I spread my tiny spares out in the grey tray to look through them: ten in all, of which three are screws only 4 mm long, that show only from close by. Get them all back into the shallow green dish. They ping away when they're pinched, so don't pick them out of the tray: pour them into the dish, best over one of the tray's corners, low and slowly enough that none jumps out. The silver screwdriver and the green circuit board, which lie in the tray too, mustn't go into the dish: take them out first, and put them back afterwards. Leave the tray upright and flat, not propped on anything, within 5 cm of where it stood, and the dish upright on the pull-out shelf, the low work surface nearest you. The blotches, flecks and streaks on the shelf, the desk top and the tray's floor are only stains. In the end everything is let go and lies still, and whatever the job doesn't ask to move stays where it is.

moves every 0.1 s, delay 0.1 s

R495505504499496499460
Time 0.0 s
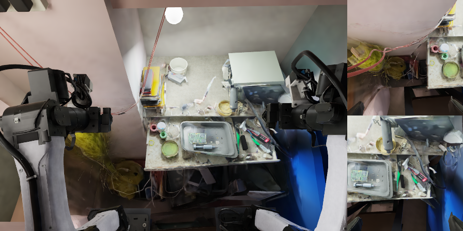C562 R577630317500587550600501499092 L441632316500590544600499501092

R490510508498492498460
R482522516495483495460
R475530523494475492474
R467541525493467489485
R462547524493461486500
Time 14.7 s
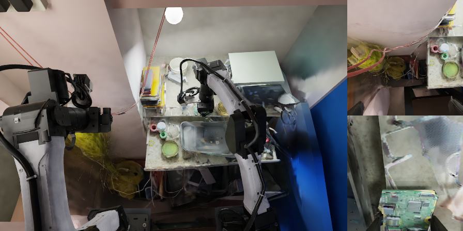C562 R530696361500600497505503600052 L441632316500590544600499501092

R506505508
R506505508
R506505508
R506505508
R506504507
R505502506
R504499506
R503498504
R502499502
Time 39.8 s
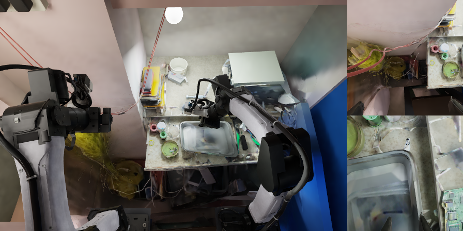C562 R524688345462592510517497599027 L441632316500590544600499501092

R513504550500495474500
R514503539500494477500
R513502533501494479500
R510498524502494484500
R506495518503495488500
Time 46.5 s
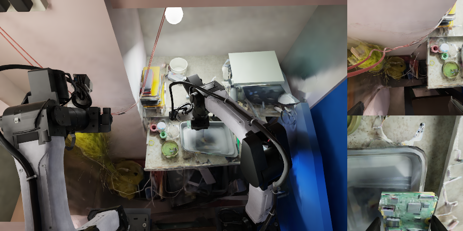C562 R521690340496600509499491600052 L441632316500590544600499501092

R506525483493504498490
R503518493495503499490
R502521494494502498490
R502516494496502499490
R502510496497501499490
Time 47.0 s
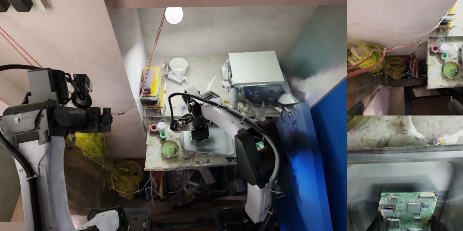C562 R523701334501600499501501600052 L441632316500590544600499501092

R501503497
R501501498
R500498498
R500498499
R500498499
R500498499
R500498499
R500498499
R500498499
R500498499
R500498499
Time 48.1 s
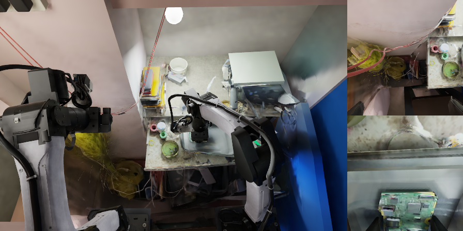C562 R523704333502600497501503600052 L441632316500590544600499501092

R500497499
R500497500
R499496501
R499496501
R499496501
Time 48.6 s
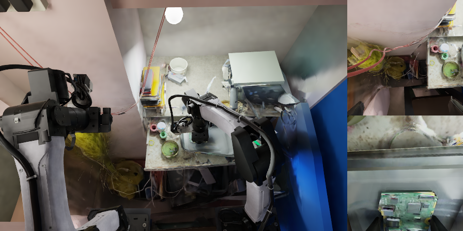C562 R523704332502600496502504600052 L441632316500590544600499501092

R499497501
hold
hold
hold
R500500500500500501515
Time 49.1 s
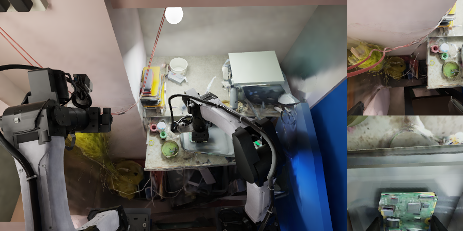C562 R523703333502600497502503600052 L441632316500590544600499501092

R500500500500500501515
R500500500500500500510
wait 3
R500494502502500501500
R499487504504500502500
R498477505507500503500
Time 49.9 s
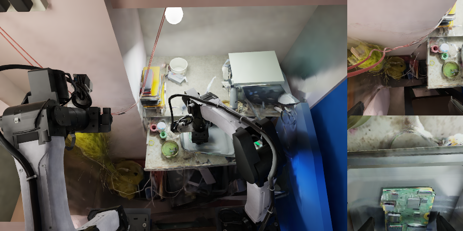C562 R523702333501600498502502600065 L441632316500590544600499501092

R498471507509501504500
R499473512508501503500
R501478516507501502500
R502486540506502500500
R502486563506503499500
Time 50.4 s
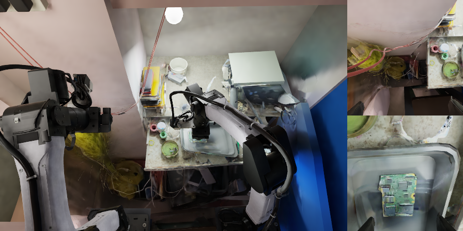C562 R522693336497600507502493600065 L441632316500590544600499501092

R508494585507504498500
R515507588506504495500
R520507582508502495500
R523502576510501494500
R519493556510500495500
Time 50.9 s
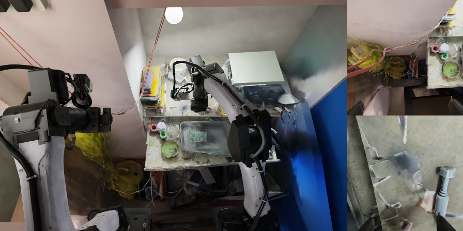C562 R523688368496598518509482598065 L441632316500590544600499501092

R515488541510500496500
R510494522505499496500
R507501513502499496500
R507511507499499496500
R507515505499500496500
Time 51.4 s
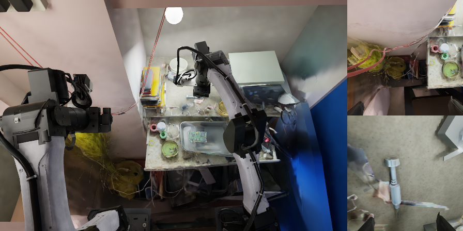C562 R525681380496596529509472596065 L441632316500590544600499501092

R507514505499500496500
R508513504499500496500
R507513503498500497500
R505509503
R502502503
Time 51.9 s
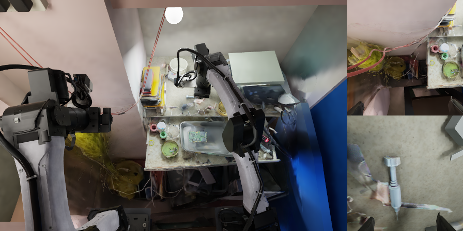C562 R527685381499596527508473596065 L441632316500590544600499501092

R500496502
R499495501
R499497500
R499497499
R499497499
R499497500
R499497499
R499497500
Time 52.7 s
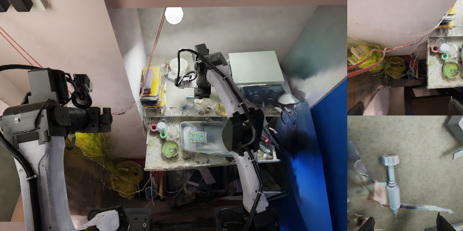C562 R527686381500596527508473596065 L441632316500590544600499501092

hold
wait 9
R500505499499500500462
R500511499497499499462
R499518498495499499481
R499526497493498498500
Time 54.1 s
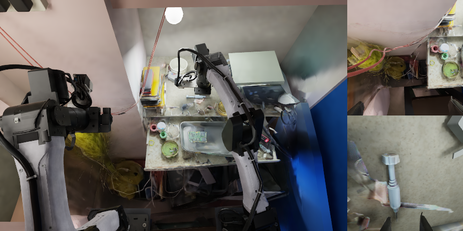C562 R527685381500596527508473596028 L441632316500590544600499501092

R500535497492499498500
R501539496491499498500
R500532496493499498500
R500525497494499499500
R500520497495499499500
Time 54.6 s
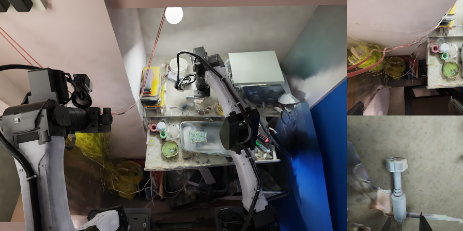C562 R528691380501598522507478597028 L441632316500590544600499501092

R500518498496499499500
R499518498496499499500
R500517498496499499500
R500517498496499499500
R500517497496499499500
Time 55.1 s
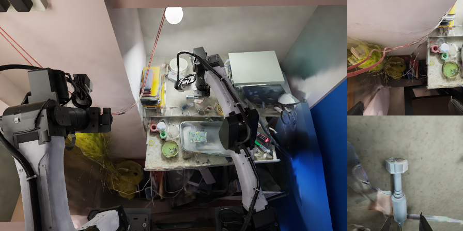C562 R528692381501598521507479598028 L441632316500590544600499501092

R500514497497499499500
R500509498
R500506498
R501506497
R501505498
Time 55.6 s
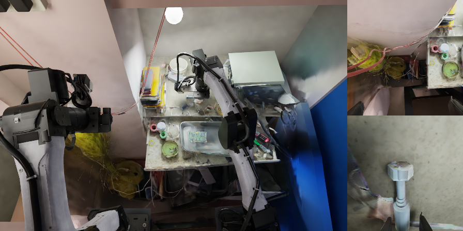C562 R528695380502598519506481598028 L441632316500590544600499501092

R500502499
hold
hold
R500499500500500501479
R500499500500500501479
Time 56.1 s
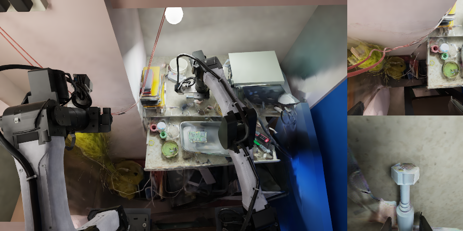C562 R528696380502598518506482598022 L441632316500590544600499501092

R500499500500500500491
R499499499500500500491
R499499500500500501491
R500493500501500501490
R499487501503500501490
R498477502505500502490
R498466502507500502490
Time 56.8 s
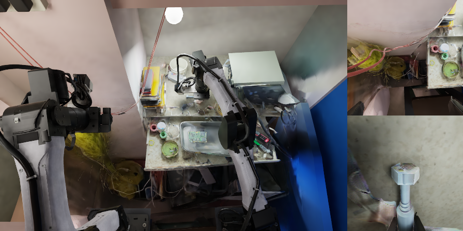C562 R528696380502598518506482598016 L441632316500590544600499501092

R497455500508500503490
R496444498510500504490
R495441488510500504490
R494445478508500505490
R492453463505500505490
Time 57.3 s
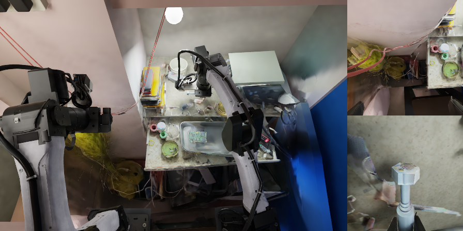C562 R528686378501597523506477597016 L441632316500590544600499501092

R490462453503500505490
R492473440501500505490
R495481434500501506490
R500491428498501506490
R502500427498501505490
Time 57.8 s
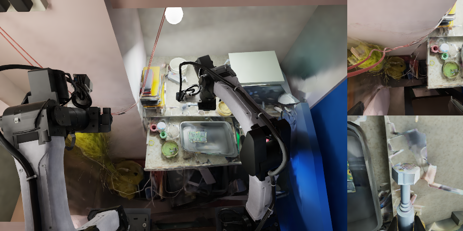C562 R528679355497597522505478597016 L441632316500590544600499501092

R504510430497502504490
R505517435496502503490
R505525449493502502490
R505530460491502500490
R501529476491502499490
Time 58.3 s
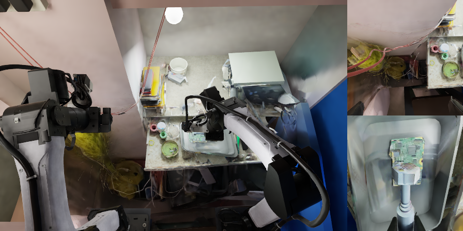C562 R533689328497599513505487599016 L441632316500590544600499501092

R499527485491502499490
R497524493492502499490
R498525492491502498490
R498517494493501499490
R497511496495501499490
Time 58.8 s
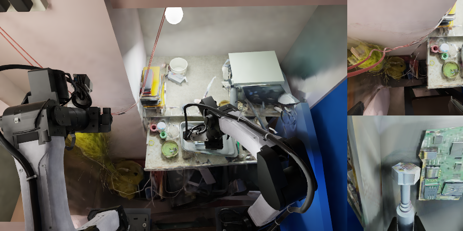C562 R535700322501600501506499600016 L441632316500590544600499501092

R497505498
R496502499
R496499500
R496499500
R496499500
R496499500
R496499500
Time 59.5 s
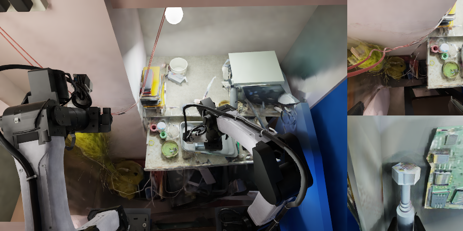C562 R535702321502600498506502600016 L441632316500590544600499501092

R497498501
R497498502
R498498503
R499498503
R499498503
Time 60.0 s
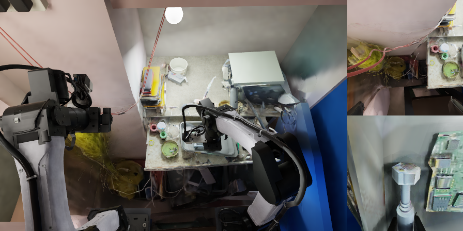C562 R534702321501600497507503600016 L441632316500590544600499501092

R499498502
R500498502
hold
hold
hold
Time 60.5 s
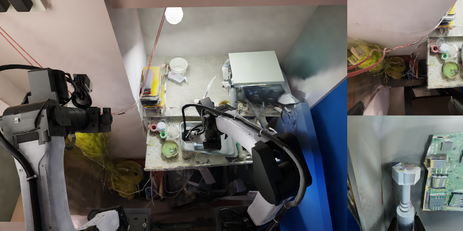C562 R534702322501600498507502600016 L441632316500590544600499501092

hold
R500500500500500500514
R500500500500500500511
R500500500500500500508
hold
hold
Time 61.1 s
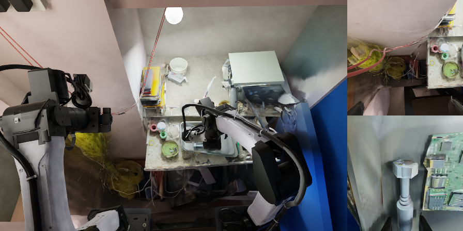C562 R534702322501600498507502600027 L441632316500590544600499501092

hold
R500494501502500501500
R499488503505500502500
R498479505508500503500
R498469506511500504500
R496463505512500506500
R494462502511500507500
R482461491504501513500
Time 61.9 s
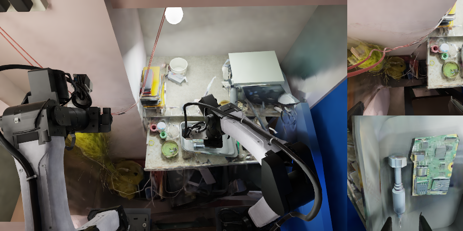C562 R533694323497600507507493600027 L441632316500590544600499501092

R471459481498501518500
R466463479494502520500
R467469480493503519500
R477480487495503514500
R486487493498502509500
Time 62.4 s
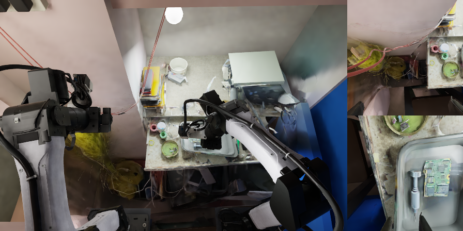C562 R524682316480598501510501600027 L441632316500590544600499501092

R493491497500501506500
R496491499502501504500
R497492499502501503500
R498492500502501502500
R499494500
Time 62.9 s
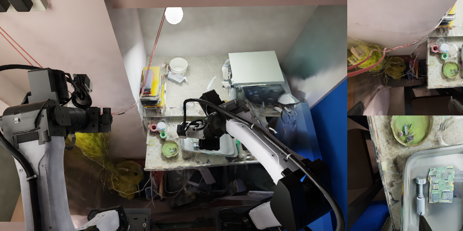C562 R522680315475597499511504599027 L441632316500590544600499501092

R499497500
hold
hold
hold
hold
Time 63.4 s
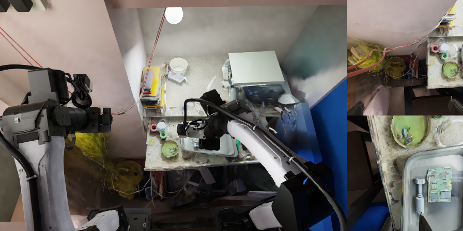C562 R522679315474597500512503599027 L441632316500590544600499501092

hold
hold
hold
hold
hold
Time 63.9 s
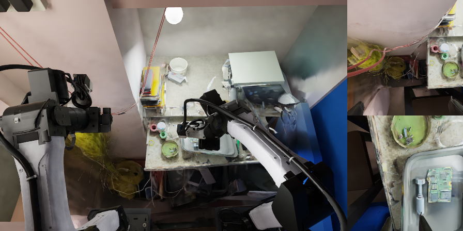C562 R522679315474597500512503599027 L441632316500590544600499501092

hold
hold
hold
hold
hold
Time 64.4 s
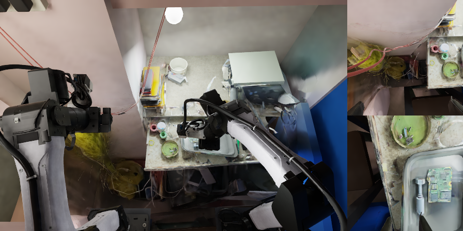C562 R522679315474597500511503599027 L441632316500590544600499501092

done
